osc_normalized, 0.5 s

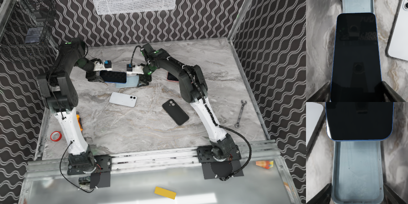R 451 57 15, -1 59 -81, 100 -1 -2, 77. L 452 244 85, 9 -43 -90, -99 5 -12, 71. Camera -127 4 848, 46 -2 -89, -8 -100 -2

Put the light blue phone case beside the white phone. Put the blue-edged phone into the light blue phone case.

[0.001, 0.002, -0.001, 0.000, 0.000, 0.000, 0.23, -0.013, -0.016, -0.028, -0.003, 0.013, -0.004, 0.35]
